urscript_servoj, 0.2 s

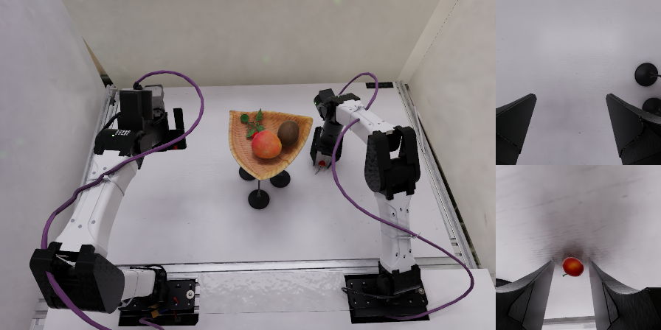R joints 13 136 110 -64 0 30, 410 -191 15, -1 0 -100, -29 -96 0, 43. L joints -6 79 74 -40 -2 -7, 365 274 229, 71 -2 -71, 2 -100 5, 87. Camera -97 42 888, 50 2 -87, -1 -100 -2
servoj([0.2187, 2.3722, 1.9237, -1.1233, -0.0032, 0.5224]) # right
rq_move(130) # right
servoj([-0.1014, 1.3815, 1.2934, -0.6988, -0.0384, -0.1211]) # left
rq_move(3) # left

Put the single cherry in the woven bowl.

rq_move(132) # right
servoj([-0.0498, 1.3978, 1.2510, -0.6456, -0.0145, -0.0878]) # left
rq_move(1) # left
